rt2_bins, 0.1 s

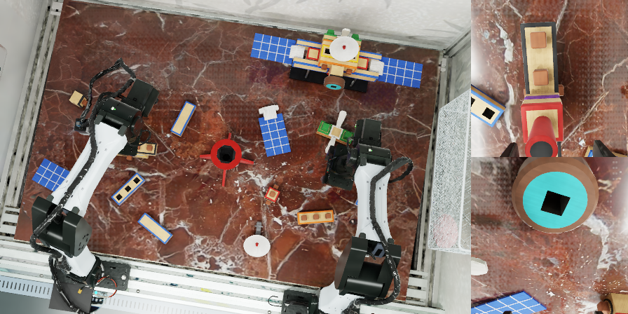R 352 -266 76, 3 31 -95, -100 10 0, 52. L 344 251 144, 3 26 -97, 100 2 3, 46. Camera 126 -62 1361, 17 3 -98, 15 -99 0

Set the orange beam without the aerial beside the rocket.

0 107 129 130 117 129 140 114 128 126 135 128 128 128 128
